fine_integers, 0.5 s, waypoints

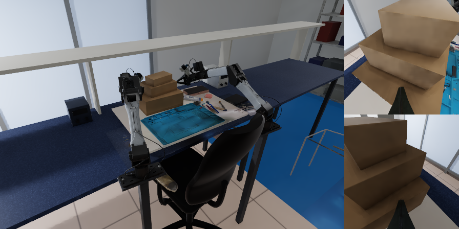R 620 -134 143, 43 86 -29, 89 -45 0, 0. L 563 167 151, 50 -76 -41, -83 -56 4, 0. Camera -668 604 745, 76 -41 -51, -47 -88 0
61987,-13432,14296,-18006,-11105,-13336,0,56341,16737,15141,20150,-10392,12683,0

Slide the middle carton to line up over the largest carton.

62221,-12922,13614,-18124,-11001,-13233,0,57225,16462,14167,19857,-10907,12574,0
